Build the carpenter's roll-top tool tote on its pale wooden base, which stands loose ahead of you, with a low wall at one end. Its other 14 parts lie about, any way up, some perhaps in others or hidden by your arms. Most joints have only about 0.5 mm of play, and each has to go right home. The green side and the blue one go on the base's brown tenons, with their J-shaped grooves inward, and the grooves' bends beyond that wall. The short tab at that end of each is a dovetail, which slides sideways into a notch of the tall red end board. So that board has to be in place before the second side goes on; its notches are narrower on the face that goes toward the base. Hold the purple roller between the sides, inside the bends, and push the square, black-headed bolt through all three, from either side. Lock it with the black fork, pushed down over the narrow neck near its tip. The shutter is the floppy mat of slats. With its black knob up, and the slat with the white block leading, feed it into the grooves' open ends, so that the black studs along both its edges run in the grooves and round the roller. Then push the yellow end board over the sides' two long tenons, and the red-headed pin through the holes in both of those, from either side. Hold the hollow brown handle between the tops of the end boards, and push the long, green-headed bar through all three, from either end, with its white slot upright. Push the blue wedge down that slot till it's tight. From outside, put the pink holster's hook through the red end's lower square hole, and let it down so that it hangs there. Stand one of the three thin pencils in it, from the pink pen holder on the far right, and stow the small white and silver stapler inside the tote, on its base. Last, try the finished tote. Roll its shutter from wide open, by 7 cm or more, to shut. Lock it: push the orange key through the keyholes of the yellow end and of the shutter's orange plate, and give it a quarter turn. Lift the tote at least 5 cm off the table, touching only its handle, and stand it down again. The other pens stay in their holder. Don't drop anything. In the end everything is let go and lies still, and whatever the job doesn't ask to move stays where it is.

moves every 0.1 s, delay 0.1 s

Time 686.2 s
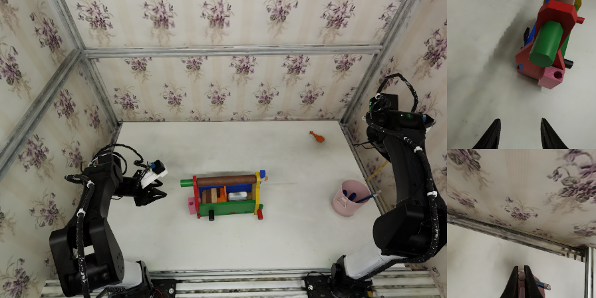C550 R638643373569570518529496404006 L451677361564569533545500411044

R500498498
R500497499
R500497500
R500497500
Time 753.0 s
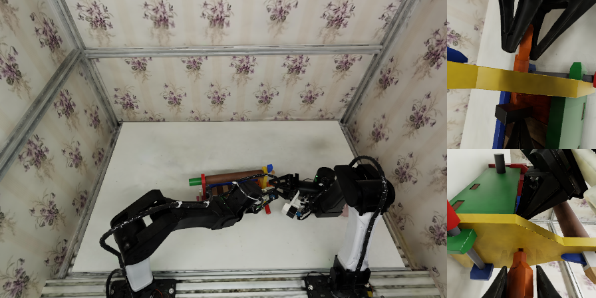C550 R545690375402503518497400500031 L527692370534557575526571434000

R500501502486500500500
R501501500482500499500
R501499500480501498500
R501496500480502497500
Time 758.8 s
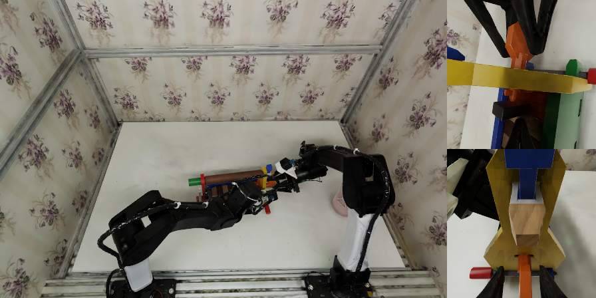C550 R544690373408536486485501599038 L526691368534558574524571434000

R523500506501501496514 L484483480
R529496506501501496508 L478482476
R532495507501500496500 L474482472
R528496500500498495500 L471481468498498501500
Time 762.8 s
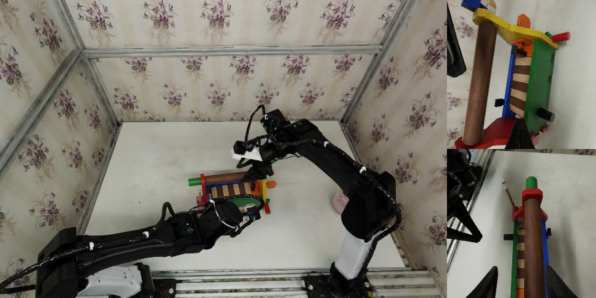C550 R516661366428568487484503599052 L508673344534558574525570433000

R498515516503502496500
R498515515503502496500
R498515515503502496500
R498511513503501497500
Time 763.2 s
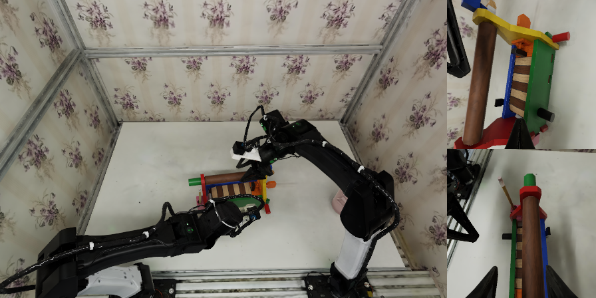C550 R516663367429569487485503599052 L508673344534558574525570433000

R499505509503501499500
R499499505
R499496503
R500496501
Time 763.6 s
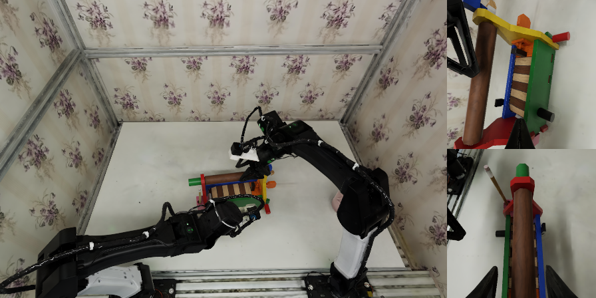C550 R515665370430571489486501599052 L508673344534558574525570433000

R500497500
R500497500
R500497500
R500497500
R500497499
R500497499
R500497499
R500497499
R500497499
R500498499
R500498499
R500498499
hold
R500498499
hold
R500498499
R495503499
R490507499
R486511498
R485516498
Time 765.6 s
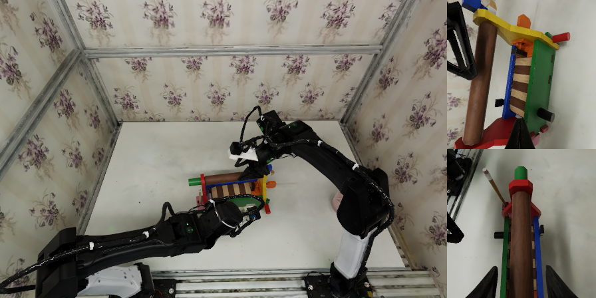C550 R514665370430570490486500599052 L508673344534558574525570433000

R486521498
R488524499
R490524500
R491524501
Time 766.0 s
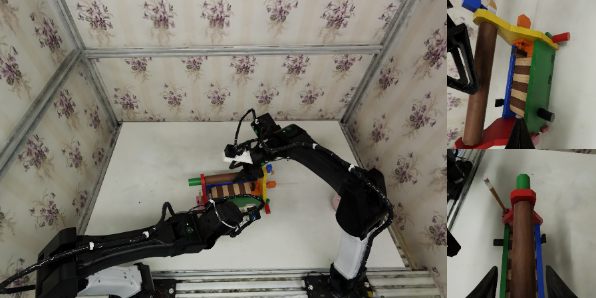C550 R509667368428569490485499599052 L508673344534558574525570433000

R495522502499501497500
R498520502498501497500
R500520502498501496500
R501521502498501496500
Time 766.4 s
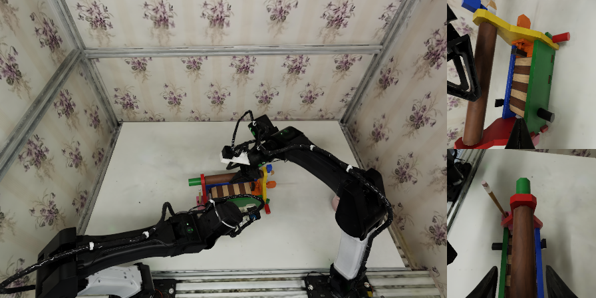C550 R507667369427568491485498599052 L508673344534558574525570433000

R501521502498501496500
R501521502498501496500
R501519501497501496500
R500514501498501497500
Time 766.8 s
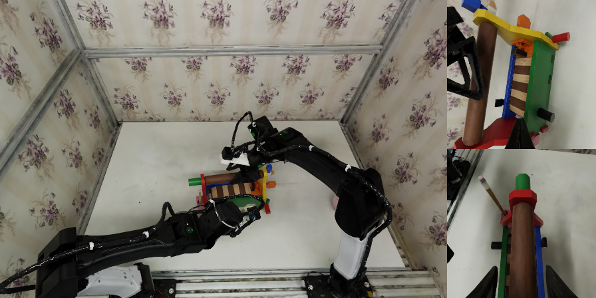C550 R508670369429570490486499599052 L508673344534558574525570433000

R500508501499500498464
R500502500500500500464
R500499500500500500481
R500499500500500500488
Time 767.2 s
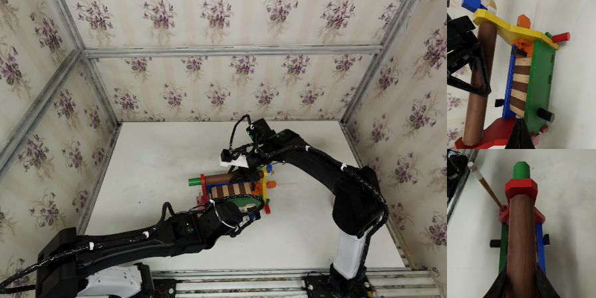C550 R508672369430571490486500599029 L508673344534558574525570433000

R500499500500500500488
R500499500500500500488
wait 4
R500496500
R500492500
R500486500
R500481500
R500473500
R500464500
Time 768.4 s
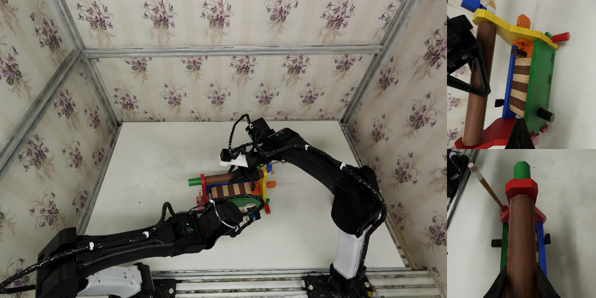C550 R508672369431572488486503599029 L508673344534558574525570433000

R501456500503500502490
R501449500504500504490
R499443499504499506490
R496437499505498509490
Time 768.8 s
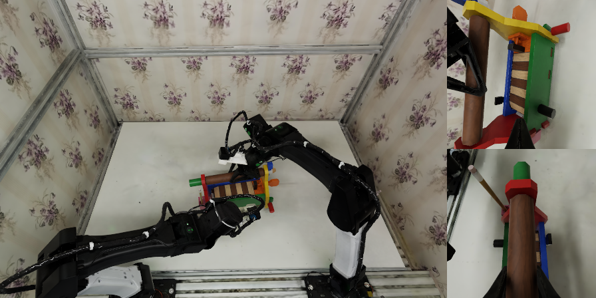C550 R509670368437576487487507599029 L508673344534558574525570433000

R493440499506498512490
R491444499507497514490
R491450498507497514490
R491452499507497514490
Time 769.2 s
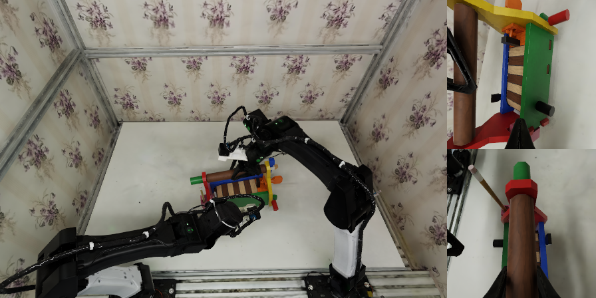C550 R510666368439578486488509599029 L508673344534558574525570433000

R490452500508497515490
R489452501508497515490
R489455501508497515490
R491460499506497513490
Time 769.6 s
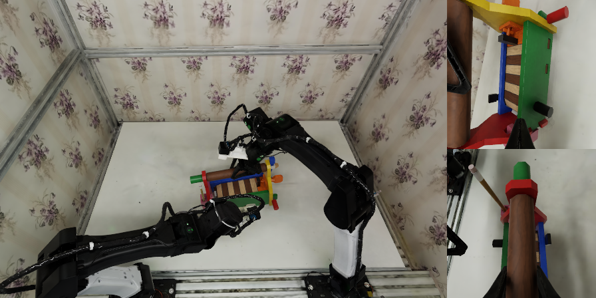C550 R509663369438577488488506599029 L508673344534558574525570433000

R493469496504497512490
R495475494502497510490
R496481494502498508490
R496488496501498505490
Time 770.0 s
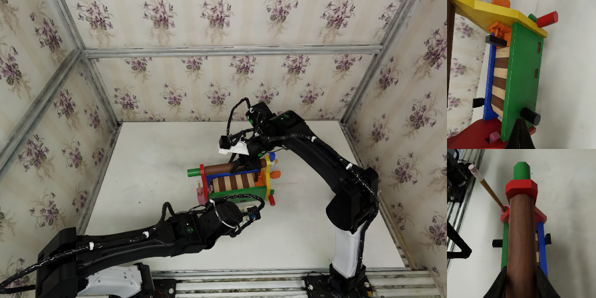C550 R508656369432573489487502599029 L508673344534558574525570433000

R496496499501499503490
R497503501
R498506503
R498506502
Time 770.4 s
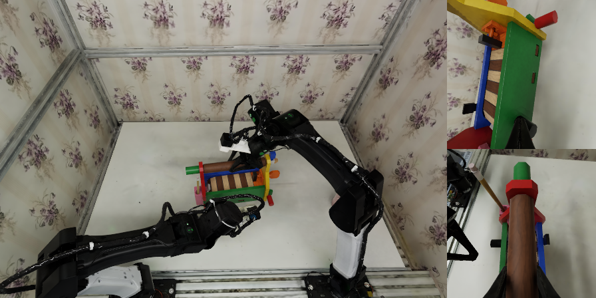C550 R508653368430571489486501599029 L508673344534558574525570433000

R499506501
R500507500
R501507500
R501506500
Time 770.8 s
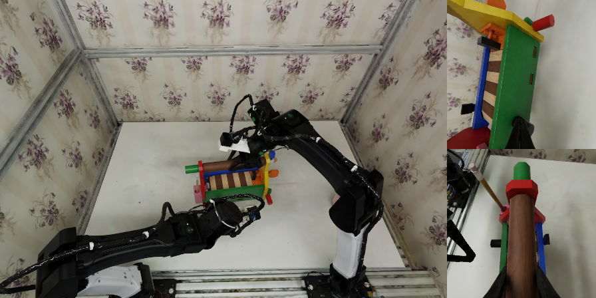C550 R507654369430570490486500599029 L508673344534558574525570433000

R501504500
R500503500
R500503500
R501503500
R501502501
R501502501
